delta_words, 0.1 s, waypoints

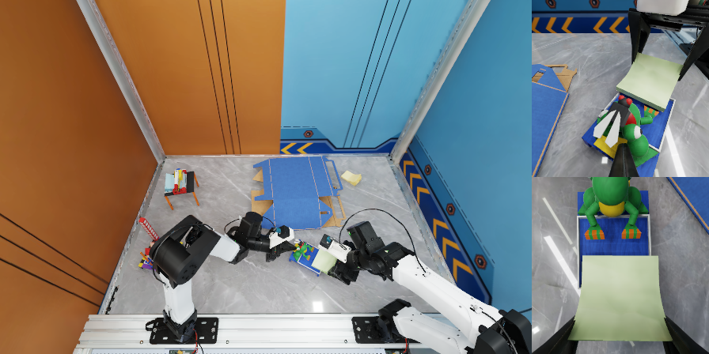R 220 814 316, -39 88 26, 52 -2 85, 74. L 84 815 372, 94 34 -1, -1 1 -100, 0. Camera 875, -1 76 65, 100 1 0

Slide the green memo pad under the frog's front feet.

R left 16 down 3 away 4 ccw 1 tipleft 2 close 2 L down 1 near 1 tipaway 0
